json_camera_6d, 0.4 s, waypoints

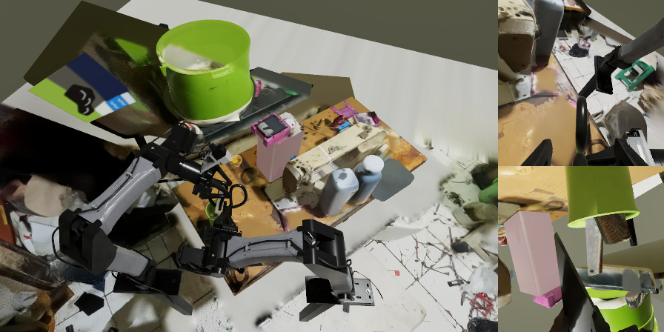R -74 156 879, 2 -57 82, -97 -20 -11, 18. L -63 64 823, 86 43 27, -2 55 -83, 55. Camera 993, 0 -56 -83
{"right": {"position": [-0.074, 0.156, 0.879], "rotation": [-0.230, 0.798, 0.557, -0.973, -0.203, -0.111], "gripper": 0.018}, "left": {"position": [-0.063, 0.064, 0.823], "rotation": [0.504, -0.716, -0.483, -0.016, 0.551, -0.834], "gripper": 0.055}}

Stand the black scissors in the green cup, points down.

{"right": {"position": [-0.074, 0.156, 0.879], "rotation": [-0.230, 0.797, 0.559, -0.973, -0.203, -0.111], "gripper": 0.000}, "left": {"position": [-0.059, 0.063, 0.823], "rotation": [0.501, -0.705, -0.502, -0.024, 0.568, -0.822], "gripper": 0.054}}
